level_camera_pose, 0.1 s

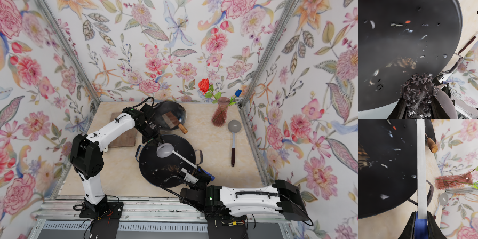R 103 758 292, -3 39 92, 41 -84 37, 18. L -97 718 419, 55 81 -18, 82 -49 30, 30. Camera 875, 1 77 64, 100 -1 0
R526690323497539592541416537018 L476679355555581482582451530030

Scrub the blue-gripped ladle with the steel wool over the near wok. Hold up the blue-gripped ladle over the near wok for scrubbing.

R527690323498538592540416536000 L474676351556581482581450531000
